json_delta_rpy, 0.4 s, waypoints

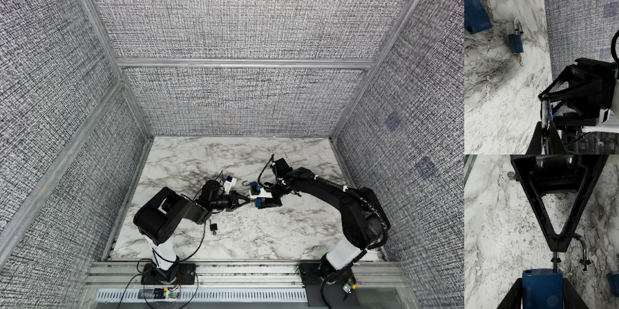R 259 -59 93, -10 61 -79, 99 16 1, 38. L 265 -5 99, 16 -95 -25, -13 -27 95, 6. Camera -119 68 887, 64 -1 -77, 0 -100 1

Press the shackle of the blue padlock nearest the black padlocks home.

{"right": {"position": {"x": 3.0, "y": 0.7, "z": 0.3}, "rotation": {"roll": -0.1, "pitch": 0.2, "yaw": 0.1}, "grip": 0.00}, "left": {"position": {"x": 1.3, "y": -0.3, "z": 0.2}, "rotation": {"roll": 19.8, "pitch": -49.0, "yaw": -22.7}, "grip": 0.00}}
